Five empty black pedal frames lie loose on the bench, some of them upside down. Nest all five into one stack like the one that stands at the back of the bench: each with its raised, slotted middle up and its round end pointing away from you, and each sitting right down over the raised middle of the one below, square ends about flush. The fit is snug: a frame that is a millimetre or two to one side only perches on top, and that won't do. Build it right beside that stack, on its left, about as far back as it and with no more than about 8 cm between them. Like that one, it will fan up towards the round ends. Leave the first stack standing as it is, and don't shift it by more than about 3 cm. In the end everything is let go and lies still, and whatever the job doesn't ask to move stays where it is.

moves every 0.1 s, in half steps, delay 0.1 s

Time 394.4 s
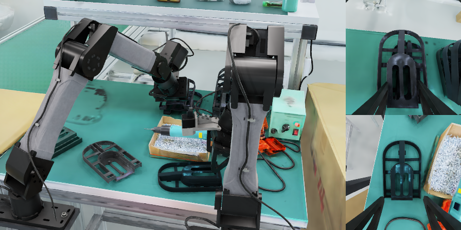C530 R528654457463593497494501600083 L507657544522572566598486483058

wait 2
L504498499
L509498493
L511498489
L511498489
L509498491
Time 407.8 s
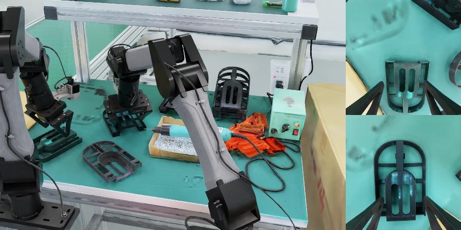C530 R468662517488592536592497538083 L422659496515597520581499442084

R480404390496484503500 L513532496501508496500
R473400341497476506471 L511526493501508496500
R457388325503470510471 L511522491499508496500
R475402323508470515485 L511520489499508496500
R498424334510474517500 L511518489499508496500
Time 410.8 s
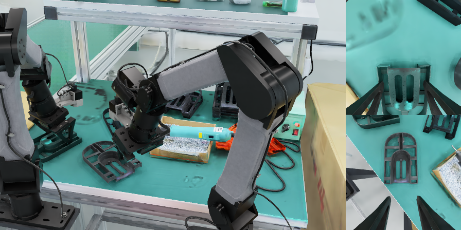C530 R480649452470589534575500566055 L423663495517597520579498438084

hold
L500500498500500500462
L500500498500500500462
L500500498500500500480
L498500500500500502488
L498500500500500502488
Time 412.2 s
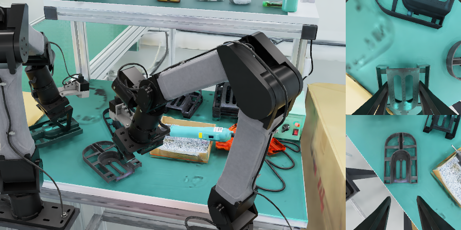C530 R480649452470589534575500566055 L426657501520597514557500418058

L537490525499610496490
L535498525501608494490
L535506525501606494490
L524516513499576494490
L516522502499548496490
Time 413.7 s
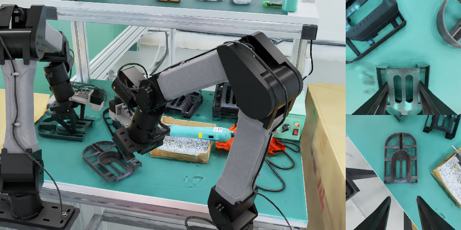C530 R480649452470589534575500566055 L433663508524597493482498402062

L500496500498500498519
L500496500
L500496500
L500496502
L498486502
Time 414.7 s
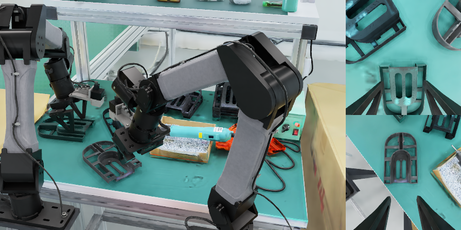C530 R480649452470589534575500566055 L434660508526596492485496401084

L500452500504380519500
L498474500499366520500
L493492505499358520500
L488496513501354520500
L488492517506350517500
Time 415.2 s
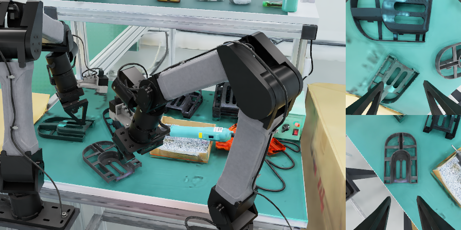C530 R480649452470589534575500566055 L436654505518598502557491419084

L487486520512348516500
L485484522517348512500
L485484524521348511500
L485484524527348512500
L485482524532350514500
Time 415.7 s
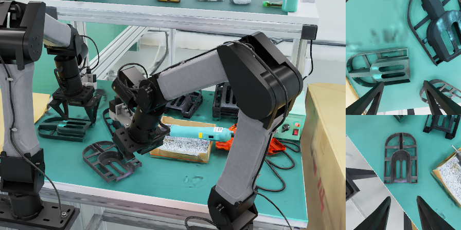C530 R480649452470589534575500566055 L437655504505600508599496490084

L483482524538352519500
L480480526541354522500
L476482525545356528500
L473484525544358532500
L471490522539362538500
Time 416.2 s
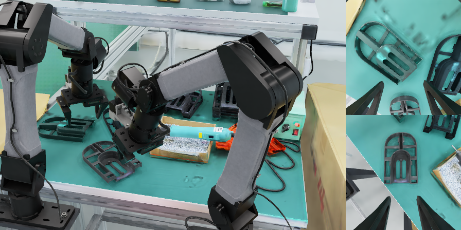C530 R480649452470589534575500566055 L439655504485598515581503559084

L469494522535368541500
L468492514529392538500
L465486503526416536500
L466480499520446529500
L467480502517466522500
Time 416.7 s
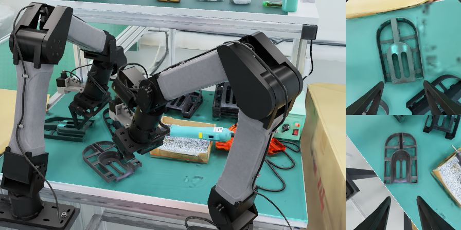C530 R480649452470589534575500566055 L439657507461592507526504596084

L473482504513482520500
L477484507512490518500
L479484509510494517500
L479486509510496515500
L483486510508498515500
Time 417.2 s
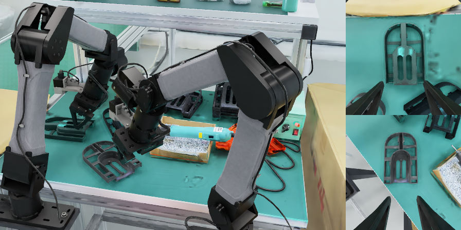C530 R480649452470589534575500566055 L437656507458590506518502598084

L487490506507500511500
L491492505505500509500
L494496503
L496498501
hold
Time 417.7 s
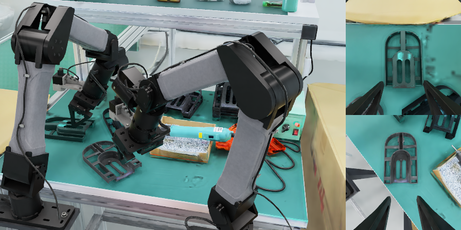C530 R480649452470589534575500566055 L436655507453588508518500598084

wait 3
L498514500
L496526501
L492536501
L488548500
L488550500
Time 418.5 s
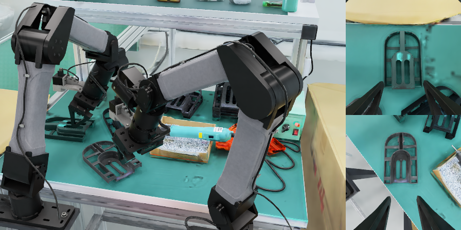C530 R480649452470589534575500566055 L435656508453588509518499598084

L490546503
L489538505
L489532505
L492526501
L492522499
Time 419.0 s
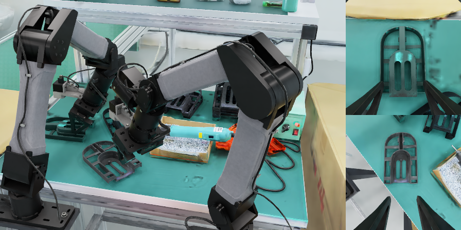C530 R480649452470589534575500566055 L435661508453588510518499598084

L492518497
L492518497
L490518497
L492514497
L496508499
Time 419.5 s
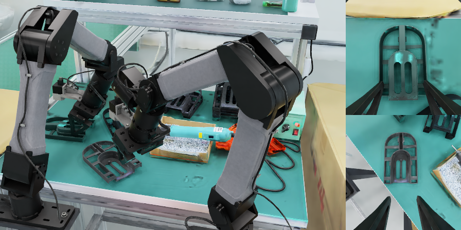C530 R480649452470589534575500566055 L434663508453588509518500598084

hold
hold
hold
hold
hold
L500502498500500498461
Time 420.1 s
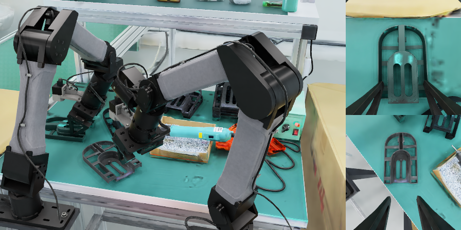C530 R480649452470589534575500566055 L434663508453588509519500598084

L500502498500500498461
L500500500500500498480
L500498500500500498488
L500500500500500498488
L502498500500500498488
L502472500
L500444500
L509414493506526499490
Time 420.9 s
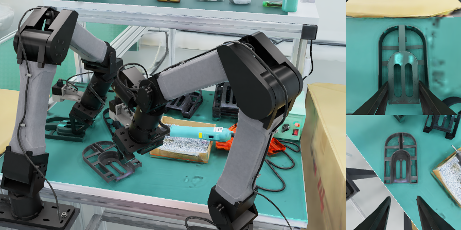C530 R480649452470589534575500566055 L434663508453588509519500598058

L518386486514554500490
L528390484522580499490
L538414485528596502490
L559446510530604504490
L576458532532608504490
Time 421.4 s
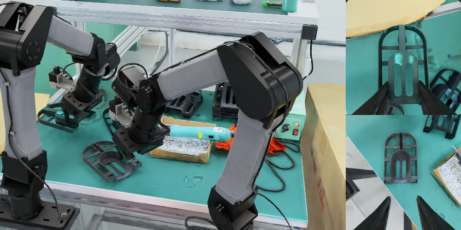C530 R480649452470589534575500566055 L435651500461588529552495585058

L612456567536610501490
L641448589539612495490
L665442611539606493490
L678442619540602491490
L683446623536594491490
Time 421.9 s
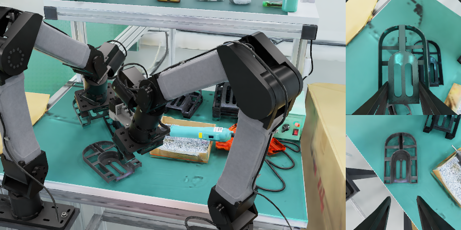C530 R480649452470589534575500566055 L452650506487583554593491536058

L692438633536590487490
L696428635539586483490
L696426631539584483490
L671444610535566482490
L645460590530550484490
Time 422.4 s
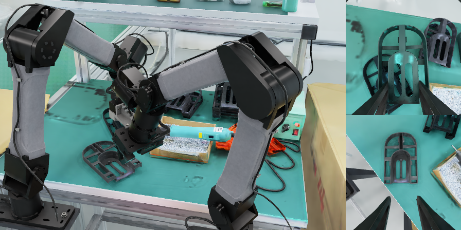C530 R480649452470589534575500566055 L479651526516579559599490486058

L607466563524532485490
L582462549522520485490
L563448541522512483490
L557438538523510481490
L556434538523508481490
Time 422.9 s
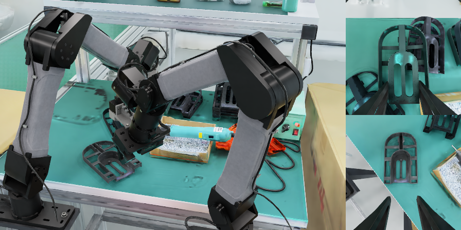C530 R480649452470589534575500566055 L488656532524578558596492472058

L554436535521508481490
L554436535521508481490
L554438533521508481490
L546444530519506482490
L532462520514504488490
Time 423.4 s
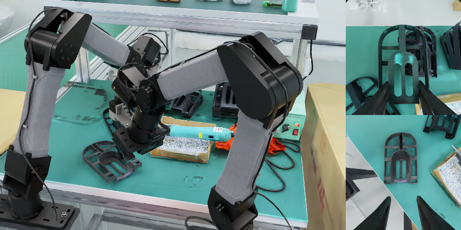C530 R480649452470589534575500566055 L492651535528574561595489470058

L515480512507502493490
L503494504
L500498502
hold
hold
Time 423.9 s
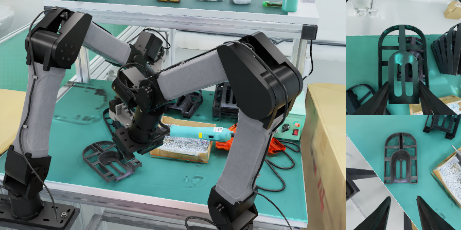C530 R480649452470589534575500566055 L496648536533570564594486468058

hold
L511504510
L522508517500502500490
L535512525498504498490
L541518524496506499490
L539522511496506499490
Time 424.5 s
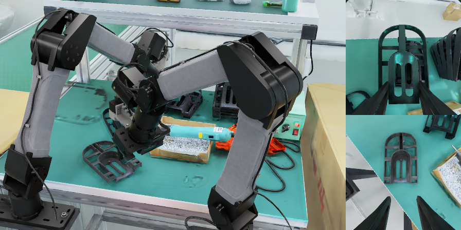C530 R480649452470589534575500566055 L499648541534568565593485467058

L531528498496504501490
L518534486494502503490
L511532489
L507524495
L504516499
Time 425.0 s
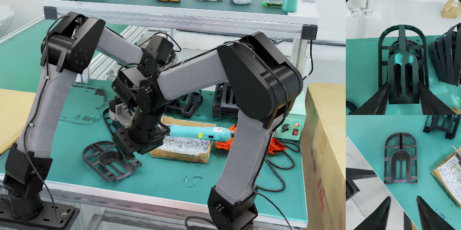C530 R480649452470589534575500566055 L504653541535570562592485464058

L504510501
L504506501
L502504498
L502504498
L502504498
L502504498
L502504498
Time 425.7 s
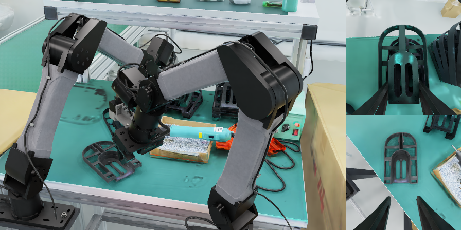C530 R480649452470589534575500566055 L505653541536570562592485464058

L500504500
L498504500
hold
hold
hold
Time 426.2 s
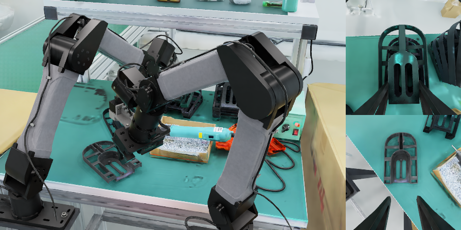C530 R480649452470589534575500566055 L505654541536570562592484464058

L498502502502498500490
L498504502502496500490
L500506498
L503508494
L503510490
L503512490
L501512490
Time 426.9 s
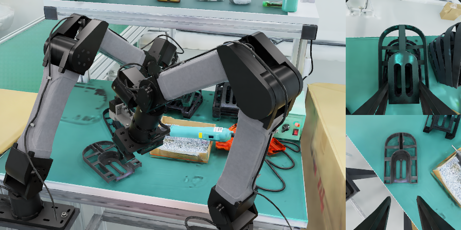C530 R480649452470589534575500566055 L507653541536569563592484465058

L501512490
L501516492
L501518494
L499522494
L497526494
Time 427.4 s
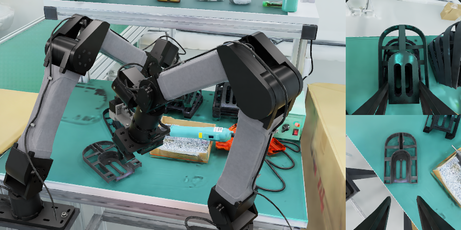C530 R480649452470589534575500566055 L508654540535569563593484466058

L497522494
L497526492499500504490
L495526489501500510490
L495526489500502514490
L496526487500502518490
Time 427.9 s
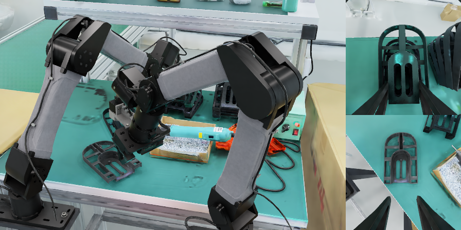C530 R480649452470589534575500566055 L508654541535568565593485466058

L498526488499504522490
L500524488499506526490
L499522490498506528490
L495522489497506524490
L491520489496504518490
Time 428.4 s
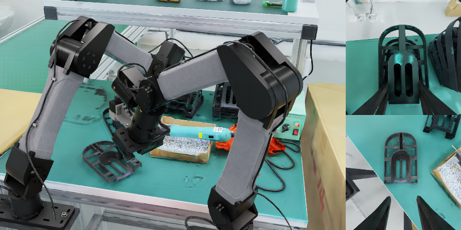C530 R480649452470589534575500566055 L510655541530569567593494465058

L489518489496502514490
L489516489496502512490
L489516489496502512490
L489516490494502511490
L489514492495500507490
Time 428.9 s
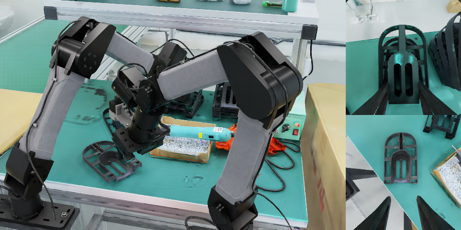C530 R480649452470589534575500566055 L510655540528569566593497463058

L491512495495500505490
L492510497
L492510497
L492510497
L492510497
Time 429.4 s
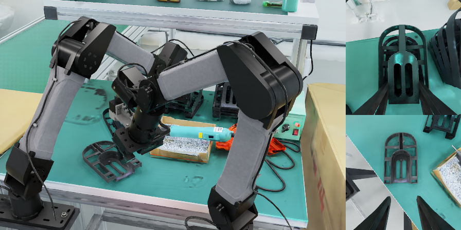C530 R480649452470589534575500566055 L509656540528570565593498463058

L492510497
L494510497
L494510497
L494510497
L497508496
L497508496
L497508496
L496508497
L497508496
L497508496
L497508496
L497508496
L497508496
L496506497498500502527
L496506497498500502527
L500504500500500500519
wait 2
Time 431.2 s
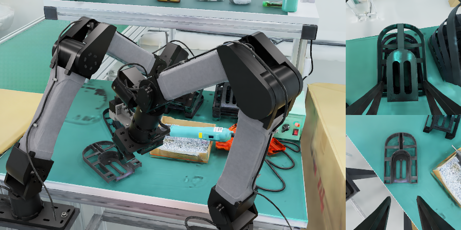C530 R480649452470589534575500566055 L509657539527572564593499462084

hold
L498492500
L498482498
L493460489
L491436479
L467410447496492497500
L448384420495486495500
L418392422489460490500
L401410440484436486500
L384442444482416485500
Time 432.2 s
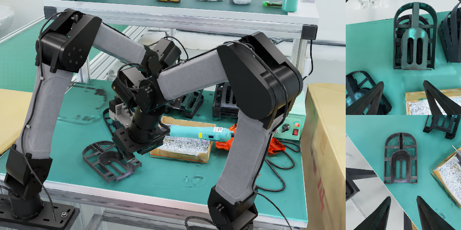C530 R480649452470589534575500566055 L497652527515580557596501473084

L366472434477404491500
L356486428480402495500
L362482433488402498500
L409484456501430496500
L452490480509456493500
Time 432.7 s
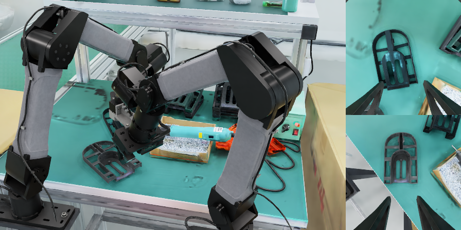C530 R480649452470589534575500566055 L470657512482590539595506530084

L488478498515478492500
L504464513518488488500
L511454522520494489500
L511456520517496490500
L511456520517496490500
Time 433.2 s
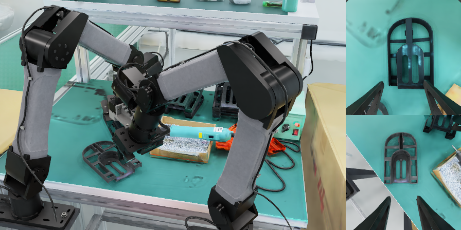C530 R480649452470589534575500566055 L467660509478591536592508538084

L511456520517498490500
L511456520517498490500
L512462516515500492500
L509478511509500495500
L505496505
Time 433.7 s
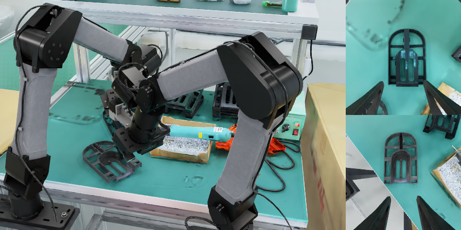C530 R480649452470589534575500566055 L468654511481588543592501540084

L502504502
L502504500
L502504500
L502504500
L502504500
L502504500
L502504500
L500504500
L500504500
L500504500
L502504500
L502504500
L500504500
L500504500
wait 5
L501512506
L503526510
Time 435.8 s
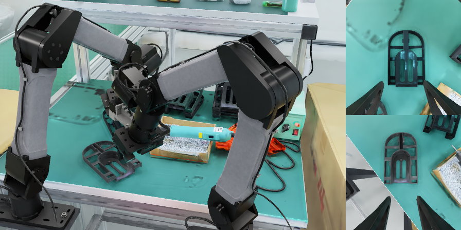C530 R480649452470589534575500566055 L468655511481588543592501540084

L504536515
L502540514
L500536512
L498530512500502498500
L497526508
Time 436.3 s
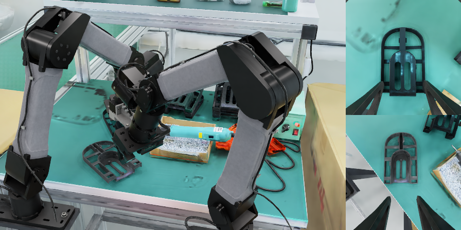C530 R480649452470589534575500566055 L470661515481588543591500540084

L494524501
L493520495
L493518493
L491516491
L491516489496502501500
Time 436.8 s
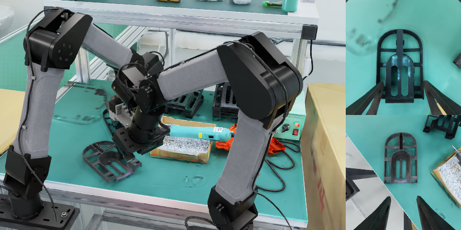C530 R480649452470589534575500566055 L470662516482588545592498540084

L491516489494502501500
L489514489494502501500
L493512491
L497508492
L501504494
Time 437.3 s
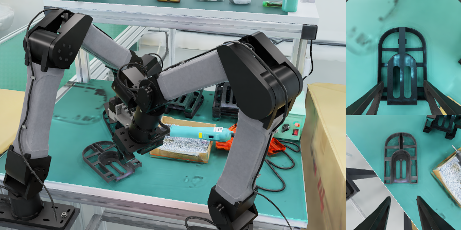C530 R480649452470589534575500566055 L469663515481588543592500540084

L501502496
hold
hold
hold
L500500498500500500461
L500500498500500500461
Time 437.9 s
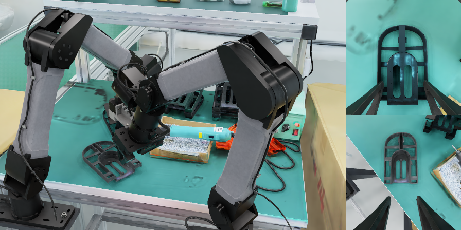C530 R480649452470589534575500566055 L469664515482588543592500539075

L500500498500500500480
L500496498500500500488
L500494498500500500488
L500496498500500500488
L500466498
L502438500
L526392518509520491490
L552346537519538482490
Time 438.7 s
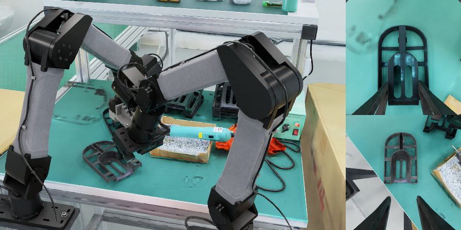C530 R480649452470589534575500566055 L469662514482590540593502538058

L582336565538562475490
L607342589555578469490
L615388594566586473490
L617426594572586477490
L606458583567572483490
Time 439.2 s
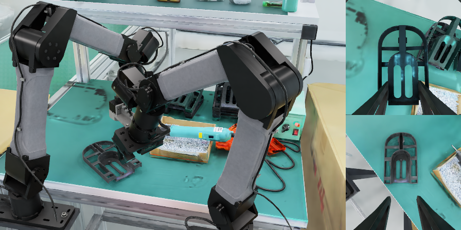C530 R480649452470589534575500566055 L483648524514580558599486495058

L604464584563556484490
L585466576550536485490
L563470557536522487490
L543458540526512487490
L534450531522506487490
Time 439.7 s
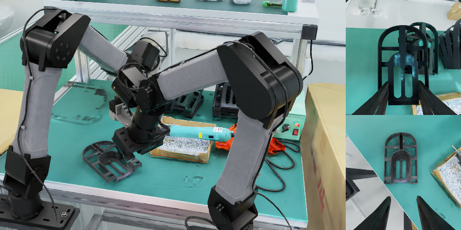C530 R479649452470589534575500566055 L493652532530569566595487470058

L529450528520504487490
L527452526518504488490
L525454524518504488490
L525456524515504490490
L521458521515502490490
